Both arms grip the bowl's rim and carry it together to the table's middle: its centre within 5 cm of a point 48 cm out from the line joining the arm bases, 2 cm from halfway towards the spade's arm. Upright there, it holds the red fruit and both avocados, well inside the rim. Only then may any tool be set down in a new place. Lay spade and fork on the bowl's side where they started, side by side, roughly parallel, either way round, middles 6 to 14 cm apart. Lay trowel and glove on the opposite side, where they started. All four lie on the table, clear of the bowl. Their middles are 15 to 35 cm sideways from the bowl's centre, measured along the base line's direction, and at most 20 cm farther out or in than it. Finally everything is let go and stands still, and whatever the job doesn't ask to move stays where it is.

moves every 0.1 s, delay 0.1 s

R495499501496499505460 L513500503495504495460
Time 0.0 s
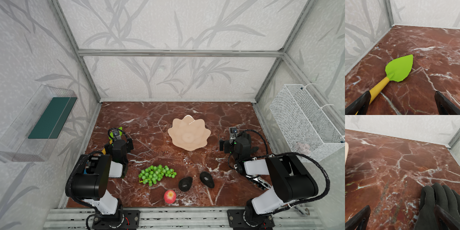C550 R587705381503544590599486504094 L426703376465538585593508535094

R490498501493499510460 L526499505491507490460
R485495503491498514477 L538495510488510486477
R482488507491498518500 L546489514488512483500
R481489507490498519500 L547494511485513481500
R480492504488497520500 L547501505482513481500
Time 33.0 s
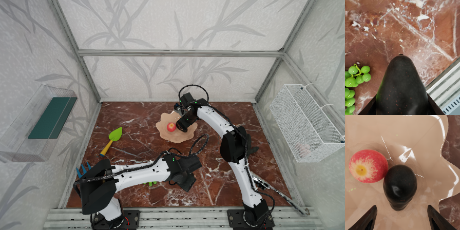C550 R524703403480595526573496569074 L518701319526596512573488433058

R501468500504500503500 L500483501502500496490
R501469501504500503500 L500482501502500496490
R500471501504500503500 L501484501502500496490
R500478501504500502500 L501490501
R500489500 L501496501
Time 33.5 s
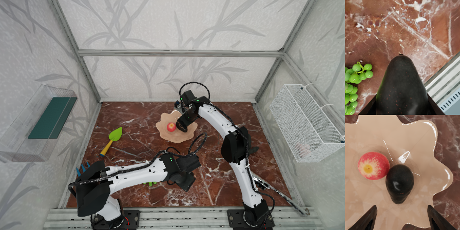C550 R524695403478593530573495568074 L518697319530595514573487433058

hold
R501508499
R500509500
R500509500
R500509500
R500508500
R500508500
R500508500
R500508500
R500508500
R500507500
R500505500
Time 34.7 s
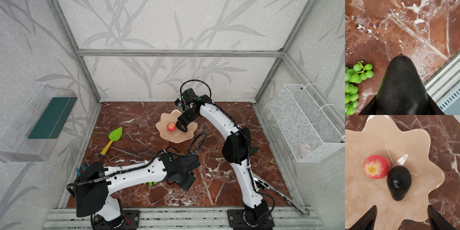C550 R524694403478593530573495568074 L518697319530595514573487433058

R500503500
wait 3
L496502515503498500490
L491503530505495501490
L490504536506494501490
R506499500500502501519 L489505543508493501490
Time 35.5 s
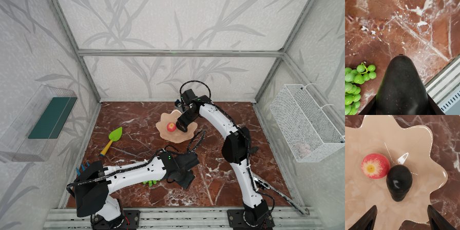C550 R524695403479593529573495568074 L516697322530594515575487435058

R513499499499504501519 L490505545510494502490
R518497499499506501510 L491504546510494502490
R519487501502508502500 L491502549511494502490
R521477504504509504500 L492500551511494501490
R521471505505509504500 L492499549511494501490
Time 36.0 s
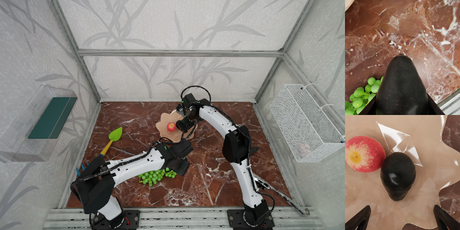C550 R529703399484596523576498566093 L512698340526593526582493443058

R520470505506509504500 L492499550511494502490
R521474504505509504500 L492498550511495502490
R521478502504508503500 L493498549510495502490
R521478503504508503500 L492498549508497502490
R520478503504509503500 L492498548506499502490
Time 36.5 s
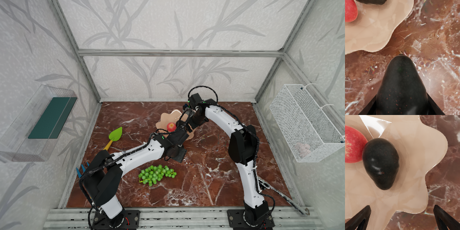C550 R537702399485596524581498559093 L509697357523590536587498450058

R521477501504509503500 L490498549505501502490
R522477501504509503500 L490498549503502501490
R521477501504509503500 L492499544502503501490
R523478501504509503500 L493506541501503501490
R524480500504510503500 L493515538500504502490
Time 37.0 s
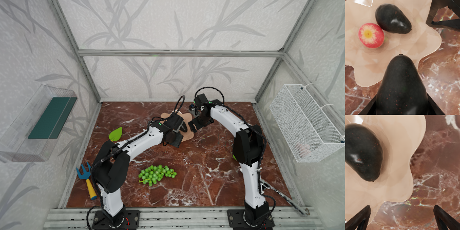C550 R544702397487596523586499551093 L505694376522588541588501452058

R526481499504510503500 L493522538499504502490
R519479501504508503500 L495519527499503501490
R518479502504508503500 L502524521
R517479501504508502500 L509529518501503500490
R519481498504508502500 L513534521502503499490
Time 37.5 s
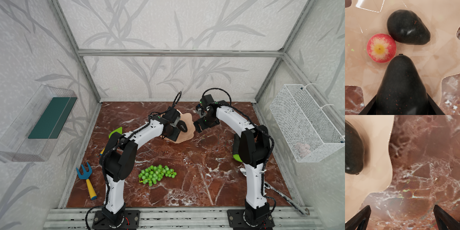C550 R551702396489597523590500544093 L503702386520590538588501452058

R521481497504509502500 L509527517502502499490
R521481498504509502500 L506514511502502499490
R521481499504509502500 L503502508503501499490
R521481498504508502500 L501503505
R521483497503508502500 L500504504
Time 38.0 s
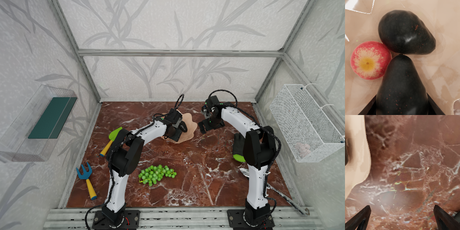C550 R558703393491597522594501535093 L505708389521590539587501451058

R521483496503509502500 L500504504
R520483496503509502500 L500504503501501500516
R520483494503509502500 L499505502500501500516
R519483494503509501500 L497498498500501500515
R519483493503508501500 L495492494
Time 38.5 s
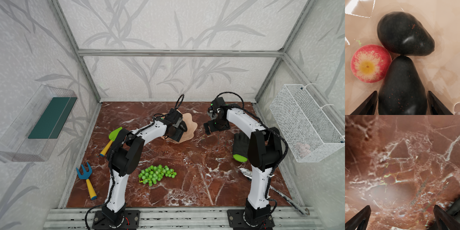C550 R566703390493597521596501527093 L506708390522589540586501450073

R519484492503509501500 L490479487
R520485490503509501500 L485467481
R519485491503509501500 L482458477498499500500
R518485491503509501500 L471458477497499501500
R518486490503509501500 L461467477494498503500
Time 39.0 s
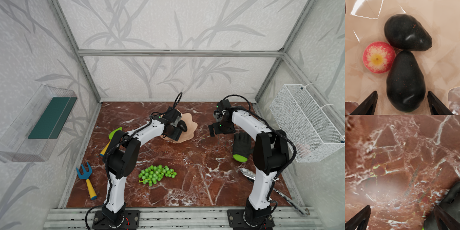C550 R572703385495598520598502517093 L503700388523588541586501450073

R517486490503508501500 L457479477492498504500
R517487489503509501500 L453491478490498505500
R517486489503509501500 L453498478490499505500
R516487489503509501500 L455501478490500504500
R516487489503509501500 L454501479490500504474
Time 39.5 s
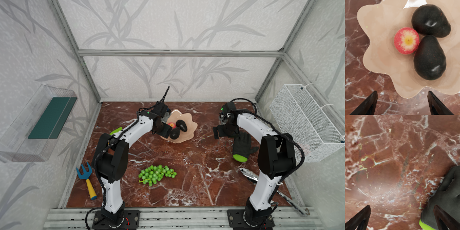C550 R578703379496598518600502508093 L485697387517592535589501454073

R516488488503509501500 L454499480491500503474
R515489488502509501500 L458498480491500503486
R515489487502509501500 L457498479491501503500
R515489487502509500500 L458498479491501503500
R515489486502508500500 L460498479491501503500
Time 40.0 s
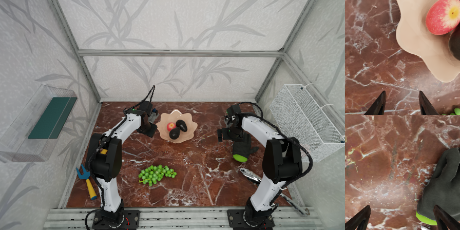C550 R583703374498599517600503499093 L468699386512595528590501457048

R515489485502509500500 L459499478491501503500
R516490485502509500500 L459499478490501503500
R515491485502509500500 L461499479490501502500
R515491485502509500500 L460500480490500502500
R514491485502509500500 L460500482490501502500
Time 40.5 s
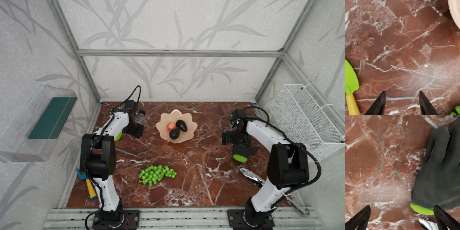C550 R587704368499599516600502491093 L451700384508597522591501459048

R514491486502509500500 L463500484490501502500
R514491485501509500500 L463502485489501502500
R514492484501509500500 L463506484488501502500
R514493484501508500500 L464507483488501502500
R514493482500509500500 L462506482488500502500
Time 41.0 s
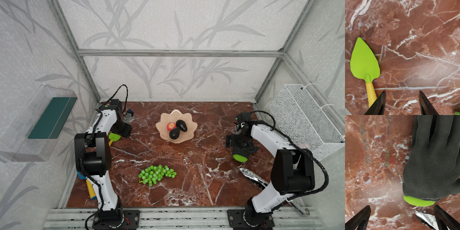C550 R591704362501599515598502482093 L434701383505599516592502461048

R513493482500509500500 L462505482488500503500
R512494482500508500500 L464504483488500503500
R510494485500506500500 L475503483489501503500
R509494487500506500500 L481503482489501502500
R508494488500505500500 L484502482490501501500
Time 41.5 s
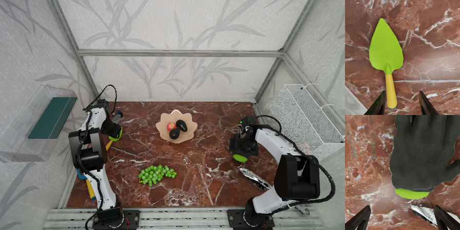C550 R595704357501599514597502474093 L419703383502600509593502463048

R507494487499505500500 L483502484490500501500
R507493488499505500500 L484502484491500501500
R506493489500504500500 L488502484491500501500
R506494489499504500500 L492501483491500501500
R505494489499504500500 L493501484491500501500
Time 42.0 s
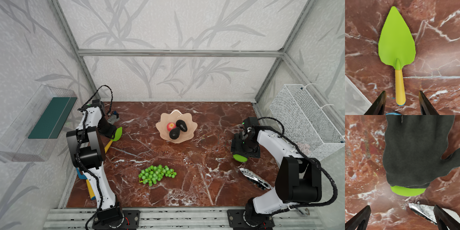C550 R597704354502599514596502471093 L413704382500600506593502463048

R505494491499504500500 L493501484492500501500
R505494490499503500500 L492501484492499500500
R505494490500503499500 L494501484492499500500
R504494491 L496500485492499500500
R503494492 L500500485492500500500
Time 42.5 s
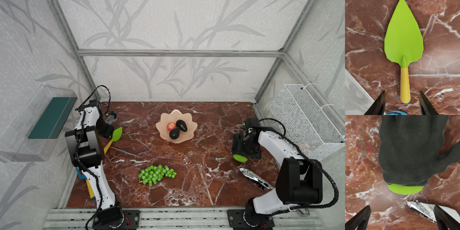C550 R597704353502599513595502469093 L409704382499600505593502464048

R503494494 L502500485493500500500
R502494494 L502500485493500499500
R502494494 L502500485493500499500
R502495495 L502500487494500499500
R502498496 L501500490495500500500
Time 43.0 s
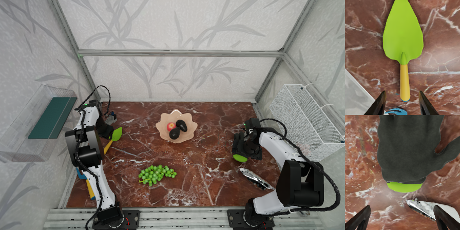C550 R598703353503599514595502468093 L409704380499600502593501463048

R502500497 L501500494497500500500
R501501498 L500500497
hold
hold
hold
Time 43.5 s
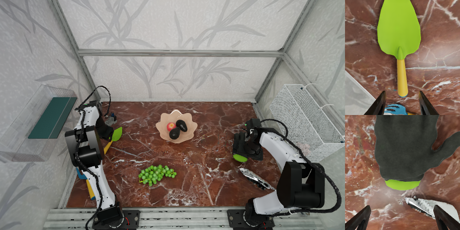C550 R598702351503599513594501467093 L410704378500600498593500463048

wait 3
R501514503500501501500 L499513502501498500500
R501529506500503501500 L499526502
R502538509500504501500 L499535502501496500500
R501543513501503501500 L499541500499497500500
R502540517503502500500 L498541501500497500500
R501527517504501500500 L498528503502497500500
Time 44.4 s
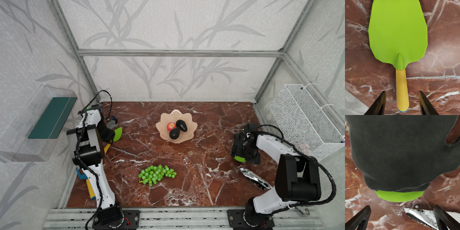C550 R599714350503600509593500464093 L409713378500600497593499464048

R501514516505501500500 L499517502502497500500
R501505513505500500500 L499507502502498500500
R500503509503500500500 L500504500
R500503506 L501504498
R500503505 L502504498
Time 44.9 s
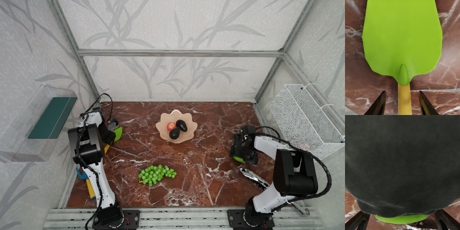C550 R599718353503599512593501464093 L409718379499600498593500464048

R500503504 L502504497
R500502503501500500460 L502503498500498500460
R499500502501500500460 L501501499500499500460
R499500501500500500460 L501499500501499500471
R499500500500500500460 L501498500501500500482
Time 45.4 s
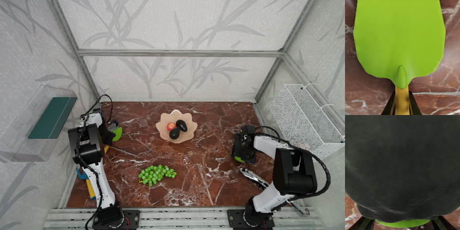C550 R599719354503599513593502464074 L409719378500600498594500466018

R499500500500500500460 L501498500500500500482
R500499500500500500460 L501498500500500500482
R500481500 L501480500
R500463501 L501462500
R500457501 L501456501
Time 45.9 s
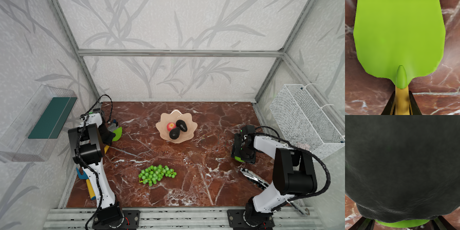C550 R599718354503599511593501464074 L409718378500600496594499466018

R500457502 L500453503
R500472497 L500463501
R499485493 L501473499
R499490495 L501480499
R500490498 L500482501
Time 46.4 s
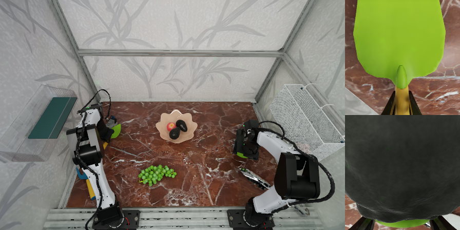C550 R599709354503599512593501463074 L409711378500600496594498466018

R500490501 L500482503503501501490
R500490502 L499483504504501501490
R500490503 L500487503503501501490
R501492502 L500493502
R501496501
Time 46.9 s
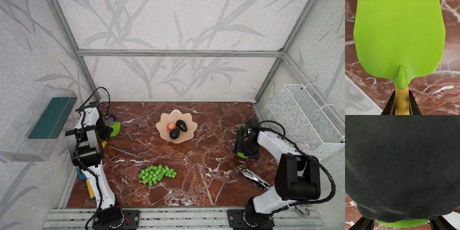C550 R599707354503599512593502463074 L409706379499600499594500466018

L500503500
L500503500
L501503500
L500503500
L500503500
L500503500
L500503500
L500503500
L500503500
L500503500
L500503500
L500503500
L500503500
L500503500
L500503500
L500503500
R490502498500493500490 L511504495500495500490
R480504496500486500490 L522505489499491500490
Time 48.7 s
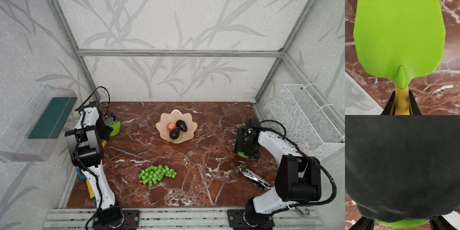C550 R599707354503599513593502463074 L409706379499600499594500466018

R473507494500480500490 L532505483499486499490
R470510491500476500490 L538496484502483500490
R475519490500477501490 L538490487505480502490
R479525492501478501490 L538491487506478502490
R483526494501481501490 L534495488505479501490
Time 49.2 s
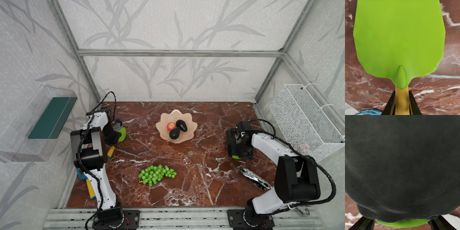C550 R591710353501599512599500486074 L422711371500600494598499478018

R487523497501487501490 L525510491504481501490
R491521500501492502490 L516523495504483501490
R495519499500495502490 L510526498504486501490
R496515497499497502490 L506515502504490501490
R496511496499497502490 L503505506504494500490
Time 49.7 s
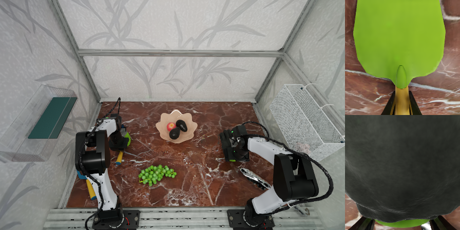C550 R588716353500599514600500498074 L430718366500600495600500495018

R496508495499498502490 L501501505503496500490
R496508493498498502490 L501501501501497500490
R496508492498498502520
R496508492497498502520 L502500498
R497507493498498501518 L502501498
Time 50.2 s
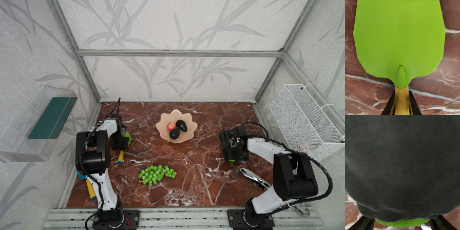C550 R588718352499599515600501499093 L430719367499600498600501499018

R498504496 L502500498
R498503497 L502500498
R499502498
R499495499 L500500499500500500520
R500488499 L500499499500500500520
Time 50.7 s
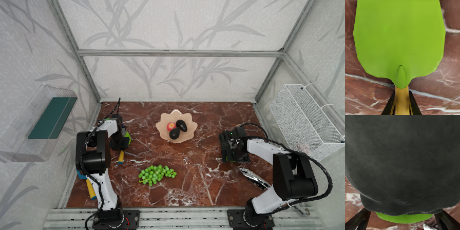C550 R587719352499599514600501500093 L431719367499600498600501500019

R510472487499494497500 L497480495502499500517
R520455477500488493500 L494461491503497501500
R528455471503485491500 L487459479506493502500
R533466468502483489500 L482465469508490502500
R532483466499484488500 L477479463507488502500
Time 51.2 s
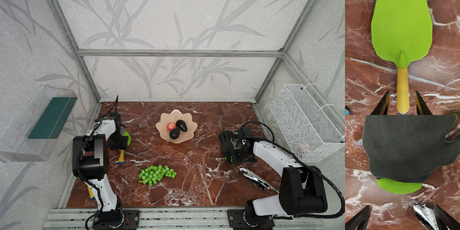C550 R592707346501598519599497513093 L430709362499600504600501504037

R532495460496483487500 L474490463507487503500
R532495460496483487500 L474494467509487504500
R531492464498484488500 L475493472510488504500
R531491466499483488460 L473491474512488505511
R531492464498482488460 L472491475513488505511
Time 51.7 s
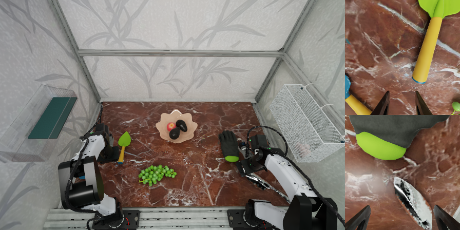C550 R601705334508598519595486529084 L423708346497600508598502519039

R529494465498483488476 L473493474512489505506
R528493464497482488500 L473492473511489505500
R528494464497481488500 L473492473511490506500
R526495465496481489500 L475493474511491505500
R523495466496480490500 L476493474511492505500
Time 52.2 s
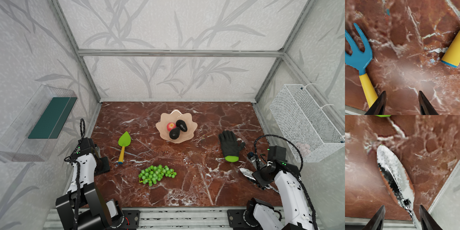C550 R614702322518595524586473544051 L413706331489598519592503539047

R518496469496479492500 L477493477510494505500
R515497473497480493500 L479494480509496505500
R510498478497481494500 L483494484508498504500
R503499487498485497500 L489495492506501503500
R501499490499487498500 L491496495505501503500
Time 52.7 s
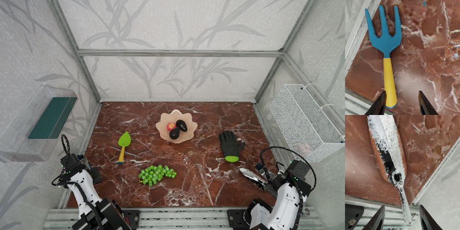C550 R623700310526593526573463557051 L406705319482595527585501552047

R501499491499489498500 L492497495504501503500
R502499490500491498500 L490497493504500503500
R501499491500492498500 L490496494504500503500
R500499492500493499500 L491496495504501503500
R500499493500493499500 L493496496504501503500
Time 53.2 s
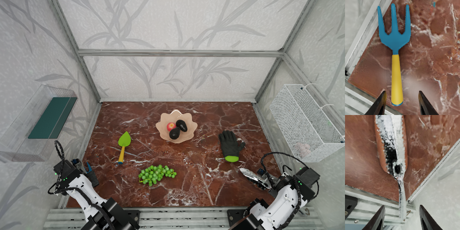C550 R626700308526592528567461564051 L404705316481594529584501554047

R500499493500494499500 L493496495504501503500
R500498494500495499500 L493496496504501503500
R498499496500496500500 L495497498503502502500
R497499498 L497497501502502502500
R496499499 L497497502501503502500
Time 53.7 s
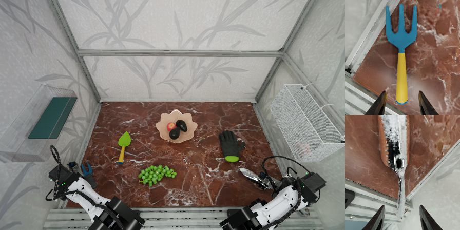C550 R627699306527592529562460568051 L402704313479593531583500556047

R496499499 L497497502501502502500
R497499498 L497497502501502502500
R497499498 L497497502
R497499498 L497497501
R498498499 L497498501
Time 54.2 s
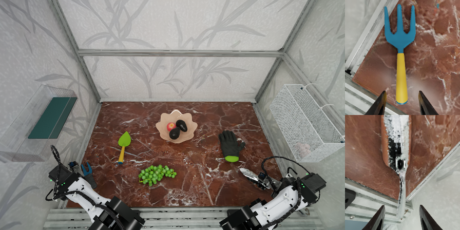C550 R626700305525592529562461568051 L402704314479593531584500554047

L497498501
L498498501
R501498500 L498498501
R502498501 L498498501
R502498501 L498499501
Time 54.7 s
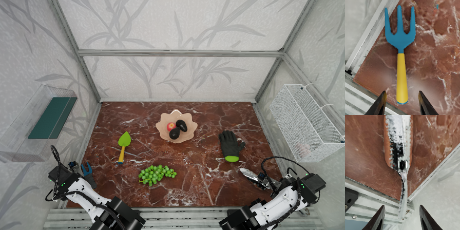C550 R626700305525592529562461568051 L402704314479592532584500554047

R502498501 L498499501
R502498501 L498499501
R502498501
R502498501
R502498501
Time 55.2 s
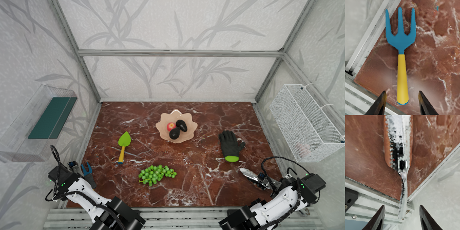C550 R626699305525592530562461568051 L402704314478592532584501554047

R501499501
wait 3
R512505502495500504500 L497509504
R522510505490499508500 L494517508
R523524506488498510500 L492527511500499500500
R519535506488498507500 L492534512
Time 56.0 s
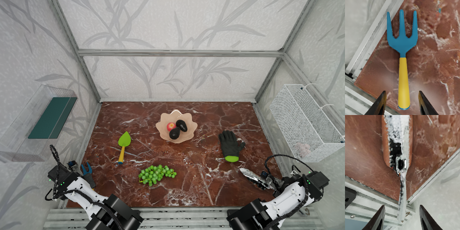C550 R629701306517595525564470570051 L400706315478592532584501555047

R511534503490498503500 L492530511
R507535502493499500500 L489527511501498502500
R505539500495501500500 L488525512501498503500
R502531497497501500500 L491519508500498503500
R501519496 L495511504500498503500
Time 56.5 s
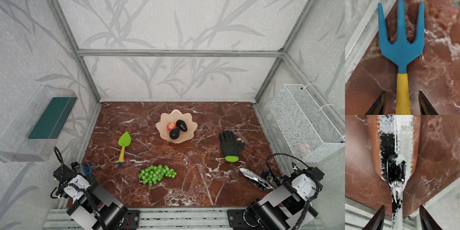C550 R633715309509598517564482574051 L397718320481593532583498555047

R501508497 L497504501500498503500
R497507495 L500504499
R494508493496500501500 L503505497
R493508492496501502500 L504506496
R494507493496501502460 L504505496497500500460
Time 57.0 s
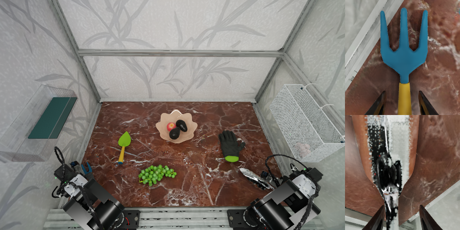C550 R634716310512598517564479574051 L396718321478592533583500556047

R495505495497500501460 L502503497498500500460
R496503497498500501469 L501501499499500500472
R497502498499500501485 L501501499500500500482
R497503498499500501486 L501501499500500500482
R497503498499499501486 L501501499500500500482
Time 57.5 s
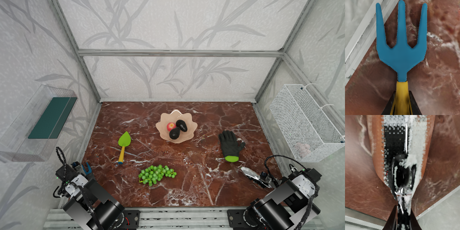C550 R634717309512598516565480574015 L396719320477592532583501556018

R494484495 L501483499
R492466492 L501464499
R492460492 L501459500
R499459496 L498459502
R499474497 L502478499
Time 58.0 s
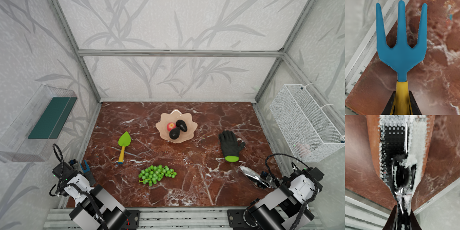C550 R632708308512598515565481574015 L395709321474591534583502556018

R498486497 L505491497498500496490
R500490499 L503494498498500497490
R504490501 L499492501
R506489502501499497490 L497491502
R507489503502499497490 L496490504
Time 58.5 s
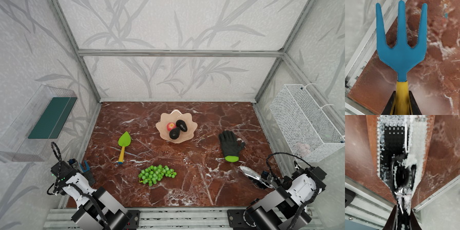C550 R630707306508599513565485574015 L397709319478593531583501556018

R507490503502499497490 L496492503
R505493502 L498496502
R502497501
hold
hold
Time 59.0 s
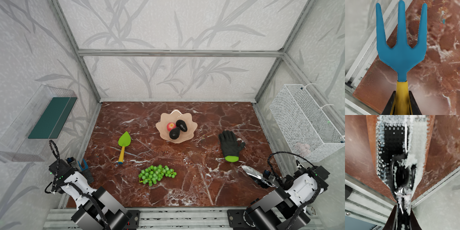C550 R631705306511598514564482575015 L396707320478592531583501556018

hold
hold
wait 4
R489494511504502502490 L509497508501503500490
R479489520508504504490 L519494516501506500490
R474486524510506505490 L523492519501506500490
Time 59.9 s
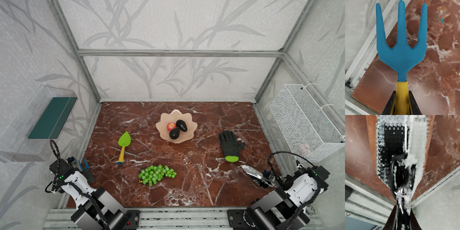C550 R631704308511598516564481574015 L398707321479592532584500554018

R469488527511509507490 L524491518500505501490
R466491527511511509490 L523492517500504502490
R466493527511511510490 L523494517499504502490
R466494528512513510490 L523495517500503501490
R466497529512513511490 L523495518500503501490
